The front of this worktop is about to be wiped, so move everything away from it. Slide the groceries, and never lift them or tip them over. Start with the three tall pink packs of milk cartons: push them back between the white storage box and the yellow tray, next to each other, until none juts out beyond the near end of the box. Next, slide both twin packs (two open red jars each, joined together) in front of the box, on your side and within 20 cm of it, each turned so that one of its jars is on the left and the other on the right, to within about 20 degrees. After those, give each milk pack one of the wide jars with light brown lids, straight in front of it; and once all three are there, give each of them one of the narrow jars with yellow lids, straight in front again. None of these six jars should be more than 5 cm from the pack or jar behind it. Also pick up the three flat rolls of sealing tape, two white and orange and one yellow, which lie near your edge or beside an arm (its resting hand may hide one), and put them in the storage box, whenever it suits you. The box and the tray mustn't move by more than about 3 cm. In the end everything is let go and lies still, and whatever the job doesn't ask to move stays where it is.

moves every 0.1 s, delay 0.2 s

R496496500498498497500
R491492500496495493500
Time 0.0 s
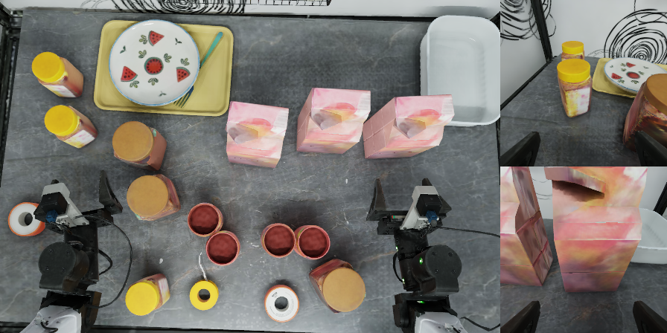C581 R578693279498527596600499502090 L422692281482523596598497519090

R481485500493491488493
R471480502491488484493
R463483501488486481488
R461491497485487479492
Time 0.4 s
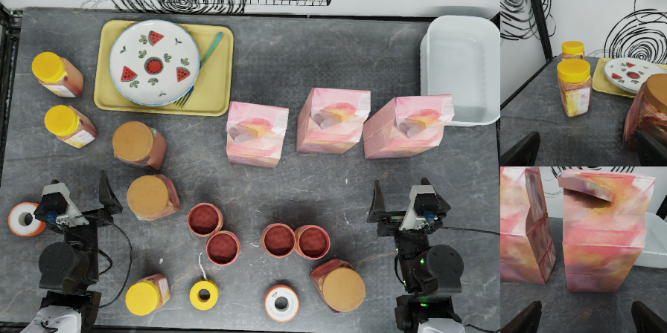C581 R575689279495529595600493507086 L422692281482523596598497519090

R462500494482488477490
R464501493482489477493
R479503494486494482500
R480500494488494482493
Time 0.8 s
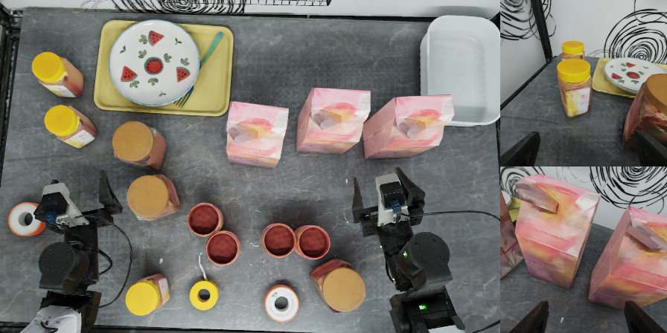C581 R560682280485539591594478525072 L422692281482523596598497519090

R476498494488493481494
R478495496491494485500
R475494498491493484494
R474498497489493482494
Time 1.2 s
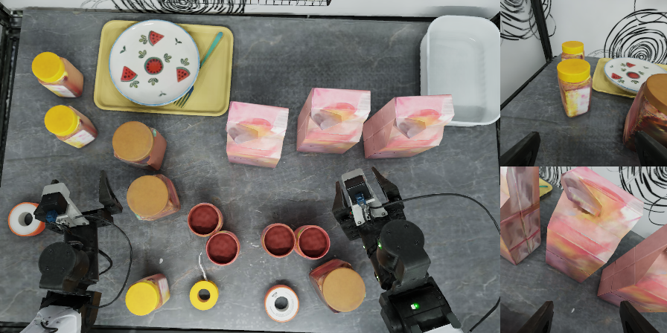C581 R550680279484551584587467537065 L422692281482523596598497519090

R479500497491494484500
R474497497491492484493
R474498496490492481493
R479498498492494484500
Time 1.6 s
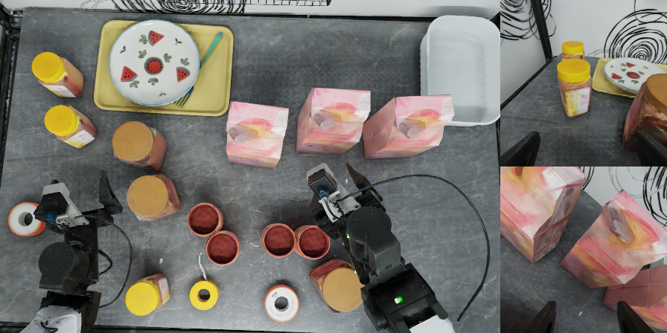C581 R541677279483560578578459548058 L422692281482523596598497519090

R474498496492492484494
R475501495490492482494
R468501498488490479491
R462501496488487478493
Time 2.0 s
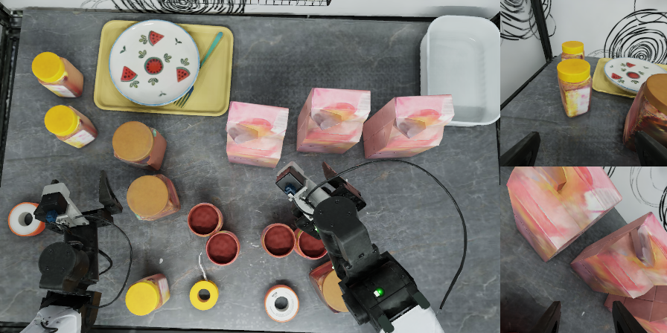C581 R531676280485568572567454558049 L422692281482523596598497519090

R467507494488487476494
R470512493487488475500
R473519493487487475500
R475524494487487475500
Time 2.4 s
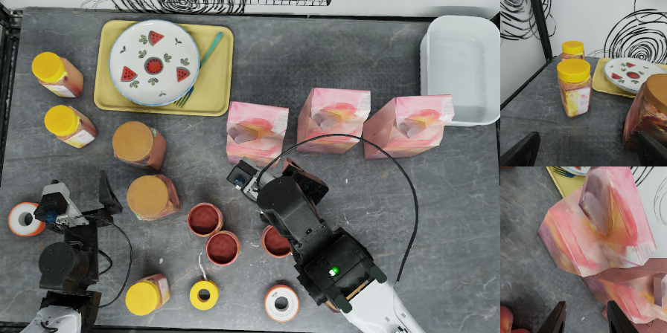C581 R516674281488577563550450571041 L422692281482523596598497519090

R483530494488488476500
R489530495489490479500
R495528495491492482500
R498522496493493485500
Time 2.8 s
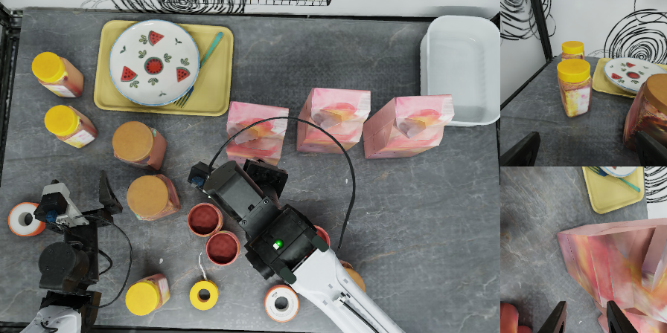C581 R505681282496585553531451582040 L422692281482523596598497519090

R500513496495495489500
R501511497497496492500
R502511497497497493500
R502512498498497493500
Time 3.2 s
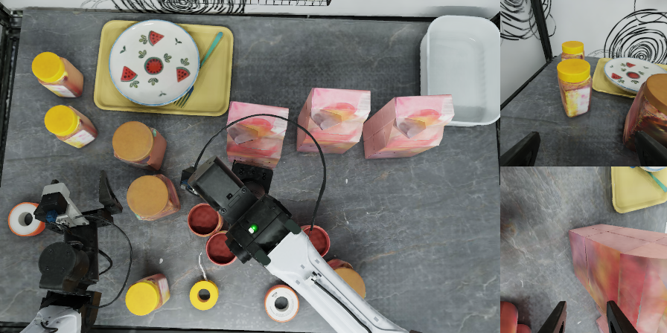C581 R503688282502588547520454586040 L422692281482523596598497519090

R501515498497497493500
R501515499497497494500
R500514499498498494500
R500513499498498495500
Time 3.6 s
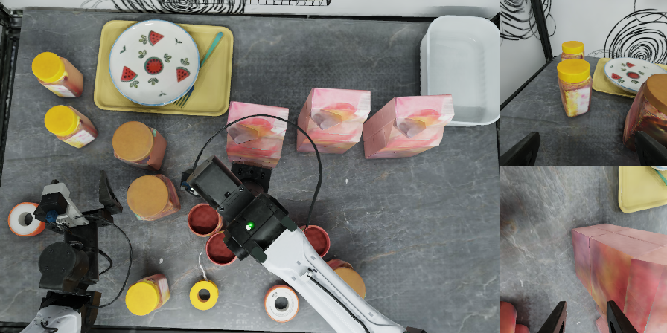C581 R503690282504589545517455587040 L422692281482523596598497519090

R500510499498498495500
R500507499499498496500
R500505499499498496500
R500504499499499497500
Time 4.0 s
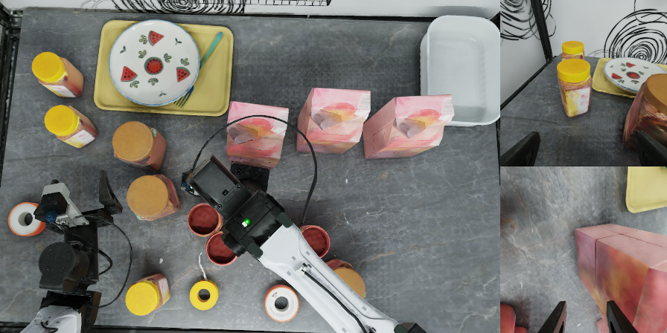C581 R503693282505590544516456588040 L422692281482523596598497519090

R500504499499499497500
R500504499499499497500
R500503499499499497500
R501502498
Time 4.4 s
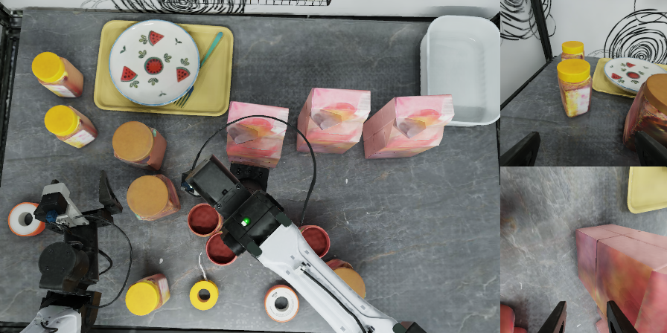C581 R503693282505590544515456588040 L422692281482523596598497519090

R501500498
R502500498
hold
hold
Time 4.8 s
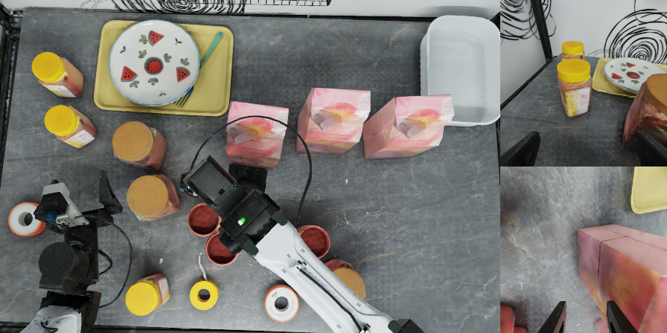C581 R503694282507590543513456589040 L422692281482523596598497519090

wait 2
R499511503
R498522505
R499535505
R503545504
R504542507
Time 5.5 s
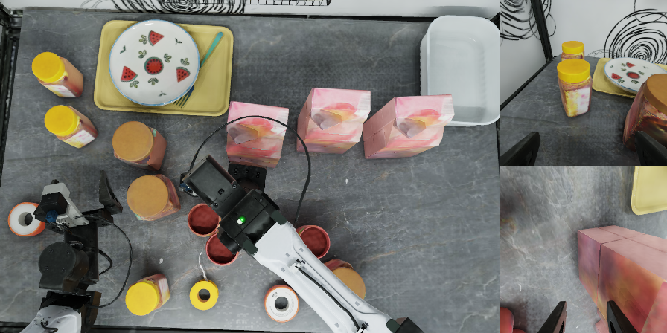C581 R503696282507590544513456589040 L422692281482523596598497519090

R502532514
R503517524506503503500
R509508531509506503500
R513507534509507502500
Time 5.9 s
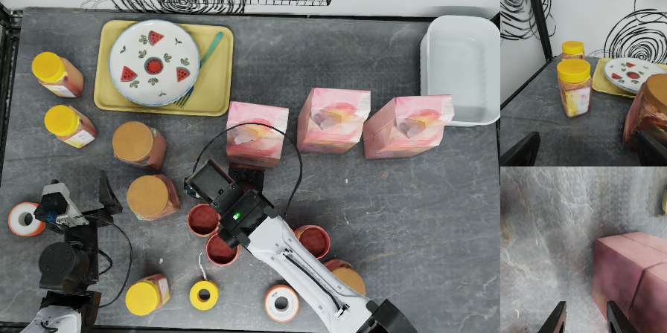C581 R503707283508590542511457590040 L422692281482523596598497519090

R514511536508507501500
R516511545508507501500
R518510554508508502500
R521504562509508503500
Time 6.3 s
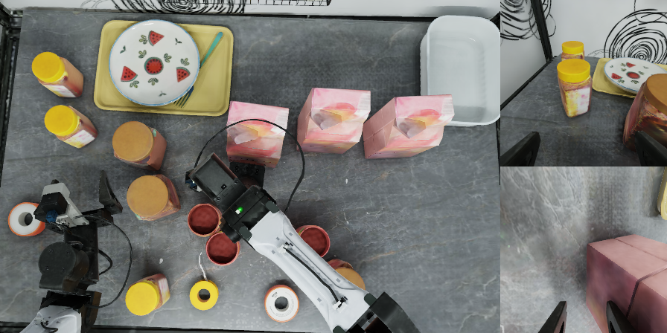C581 R503709286508590544512455589039 L422692281482523596598497519090

R523499565510507503500
R524495565510504502500
R522493563510502502500
R521492561510498502500
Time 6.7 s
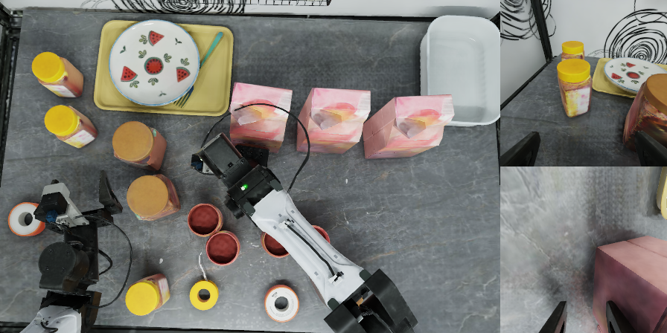C581 R506713295508590543514456589039 L422692281482523596598497519090

R520491560510496502500
R518490557510494503500
R515490556511493503500
R512490547511496503500
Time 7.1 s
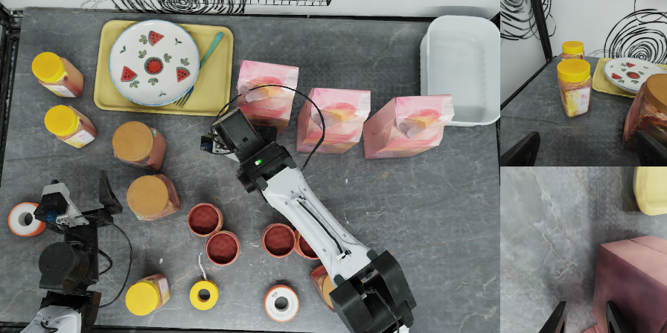C581 R510713306506590543509456589039 L422692281482523596598497519090

R507490538511499503500
R503489519508500503500
R500488504505500503500
R498479490502499503500
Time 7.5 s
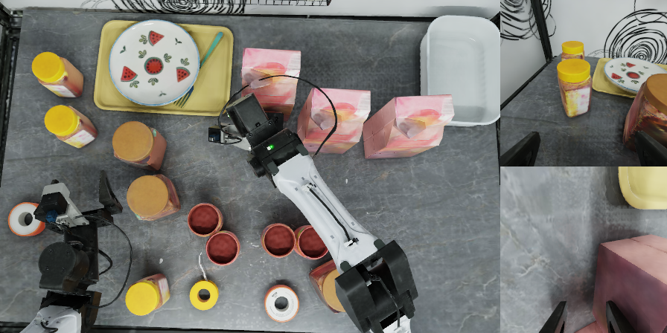C581 R513714311504590544503456590039 L422692281482523596598497519090

R496469477500498502500
R496448478500498502500
R496433482501499503500
R497446489502500503500
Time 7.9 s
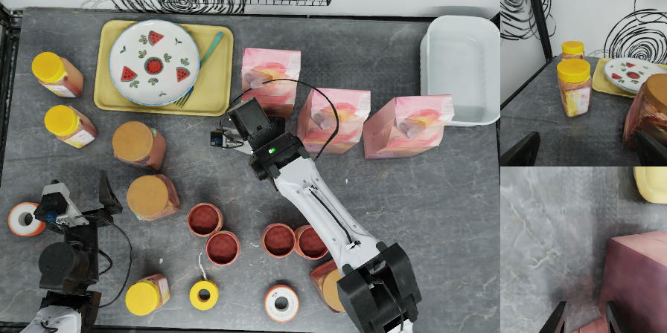C581 R514712308505590542502458591039 L422692281482523596598497519090

R500464494501501503500
R503482495
R502490496
R500489498501501503500
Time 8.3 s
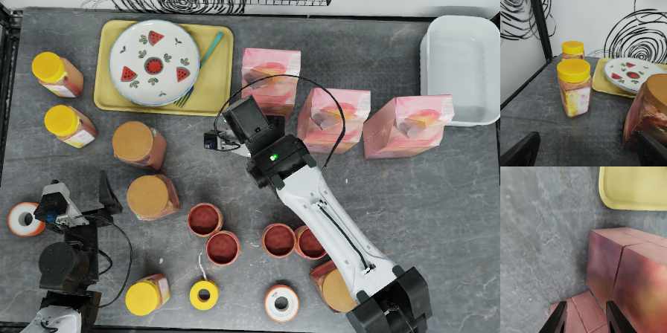C581 R512700305503590544500456590039 L422692281482523596598497519090

R499488500502501503500
R499489500502501503500
R499489500502501503500
R499492500
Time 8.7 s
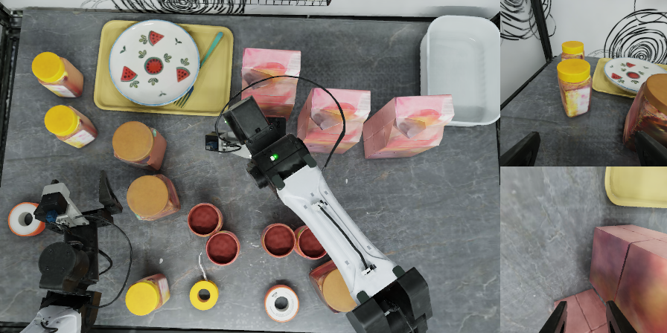C581 R513699304504590542500457591039 L422692281482523596598497519090

R500497500
R500502500
R500506499
R500505499
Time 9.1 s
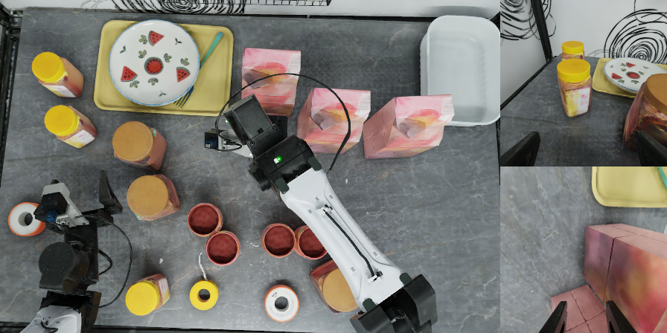C581 R512696305502589545502455589039 L422692281482523596598497519090

R500504500
R500503500
R500503500
R500503500
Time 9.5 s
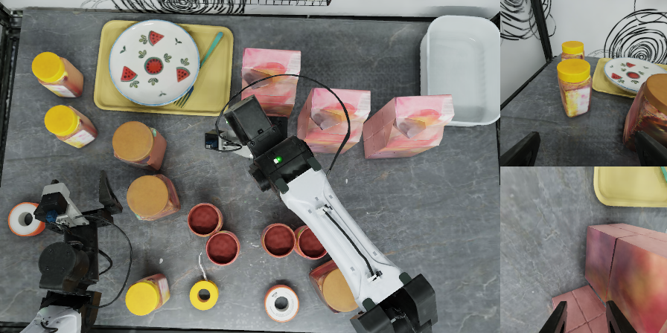C581 R512696304503589545502455589039 L422692281482523596598497519090

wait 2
R504488496
R508475491
R515455483
R520435477
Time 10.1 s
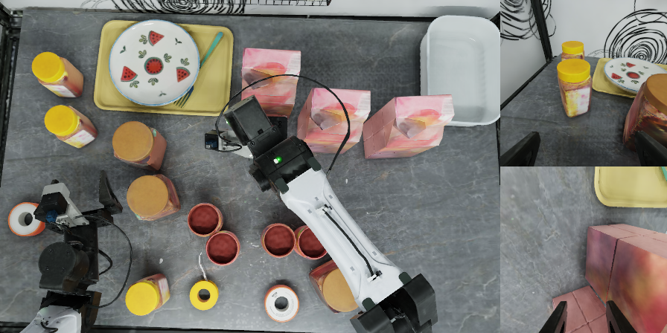C581 R512697304502590544502455590039 L422692281482523596598497519090

R525425472
R528424470
R534431469499500499500
R539438467
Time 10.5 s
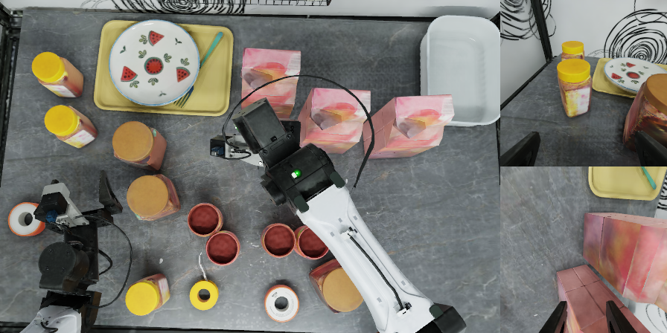C581 R516683299502589545502455589039 L422692281482523596598497519090

R543456468497501497500
R544471468497500497500
R543482470497500498500
R536506479496499497500
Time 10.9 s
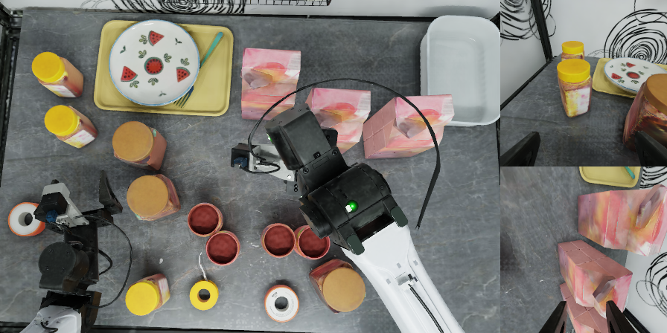C581 R525662291501589546504454588039 L422692281482523596598497519090

R528524489497499498500
R521538497
R511528503
R505524510504498501500
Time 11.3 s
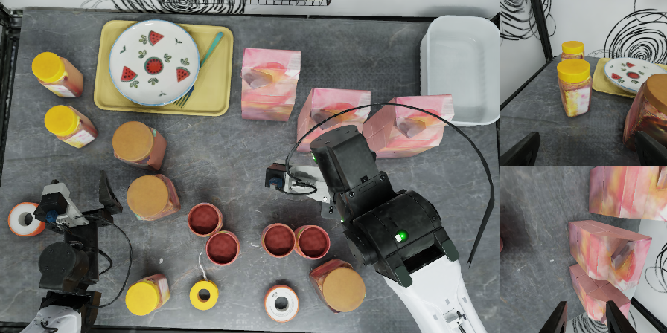C581 R539662281504590542506457590039 L422692281482523596598497519090

R501522514506498502500
R503532514505499502500
R502524513504499502500
R500524515504499502500
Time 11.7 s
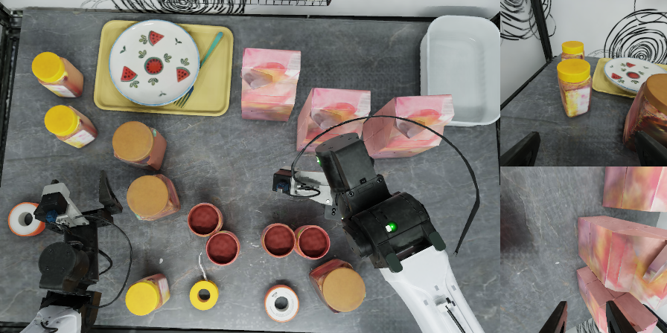C581 R542675281505591541505459591039 L422692281482523596598497519090

R497522516504499502500
R498527514503499501500
R499528512
R499526511
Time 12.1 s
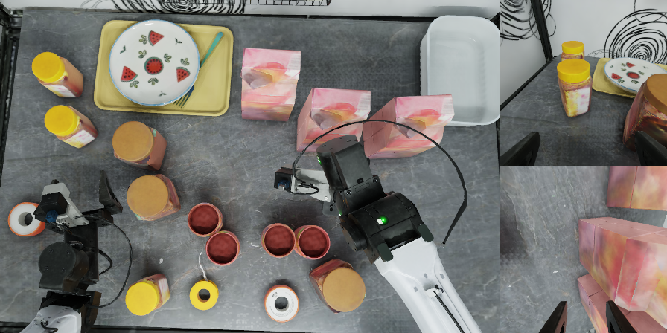C581 R543683284504590543506457590039 L422692281482523596598497519090

R499523511
R499519510
R499518508
R500517506
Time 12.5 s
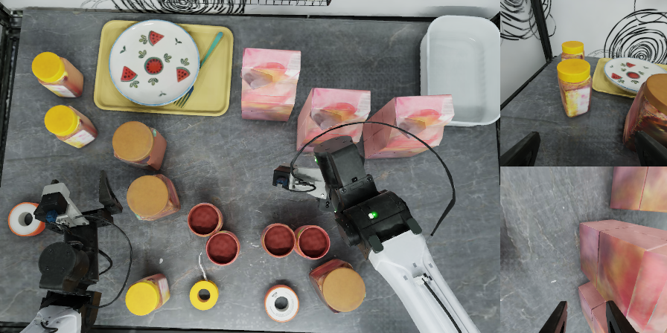C581 R543689285503590544506456589039 L422692281482523596598497519090

R500518505
R500518504
R501518504
R501516503
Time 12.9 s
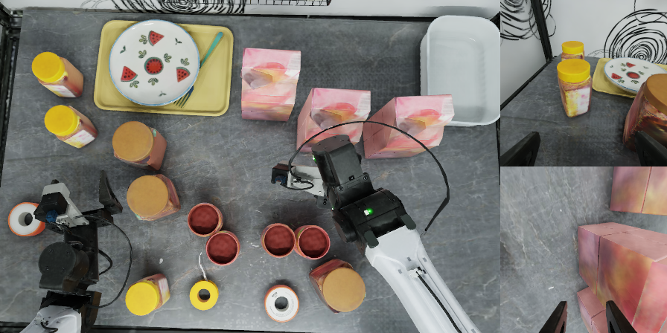C581 R542692287503589545506455589039 L422692281482523596598497519090

R501512503
R502510502
R502509501
R502510501
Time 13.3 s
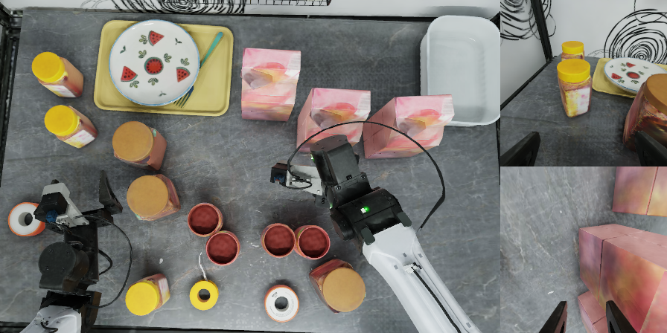C581 R542694288503589546506454589039 L422692281482523596598497519090

R502510501
R502509500
R501505500
hold
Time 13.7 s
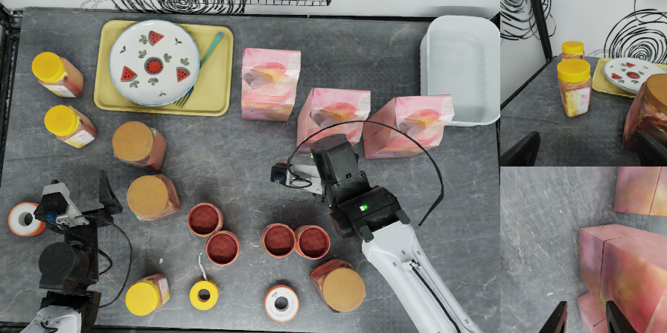C581 R542695288503589545506455589039 L422692281482523596598497519090

hold
hold
R498511503
R497522506
R498535505
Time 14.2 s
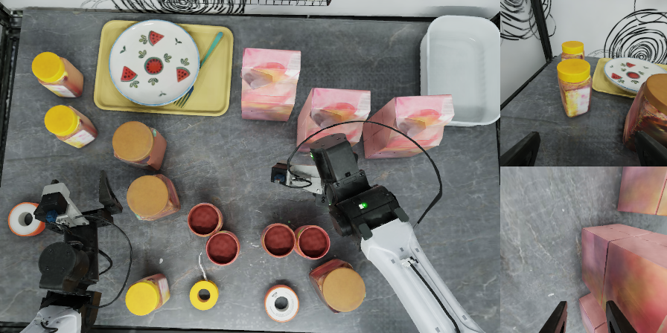C581 R542696288503590544505456590039 L422692281482523596598497519090

R500541502
R500532508
R498520516504500502500
R497502528509501503500
